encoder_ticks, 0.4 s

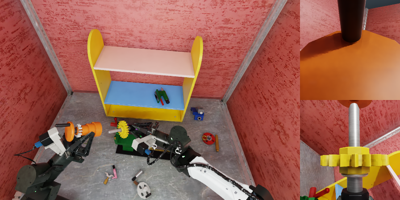R joints 39 77 46 35 -31 -57, 270 29 329, 34 94 6, 47 -22 86, 27. L joints -15 27 23 31 26 -25, 206 174 401, 66 -63 42, -74 -65 19, 43. Camera -60 -33 882, 66 0 -75, 4 -100 3
2495,2925,2574,2446,1699,1401,27,1882,2354,2315,2404,2342,1764,43

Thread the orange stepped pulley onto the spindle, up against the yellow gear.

2495,2925,2574,2446,1699,1401,0,1781,2384,2258,2619,2293,1881,0
